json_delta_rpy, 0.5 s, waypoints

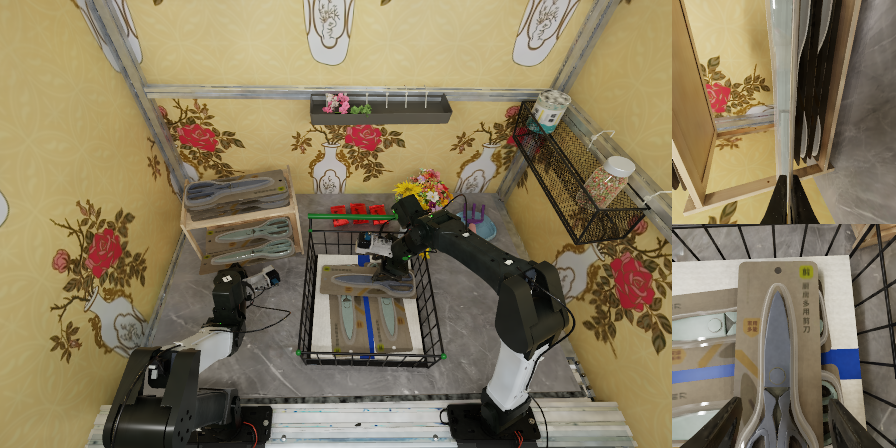R 342 -55 133, 5 54 -84, 100 -9 0, 62. L 356 329 120, 92 21 -32, -31 -7 -95, 3. Camera -127 57 884, 64 0 -77, -1 -100 0

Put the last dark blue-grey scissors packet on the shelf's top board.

{"right": {"position": {"x": -0.8, "y": 19.6, "z": -54.7}, "rotation": {"roll": -1.0, "pitch": 0.1, "yaw": -0.1}, "grip": 0.69}, "left": {"position": {"x": 68.7, "y": 12.4, "z": 9.5}, "rotation": {"roll": 0.4, "pitch": -1.7, "yaw": -0.6}, "grip": 0.00}}
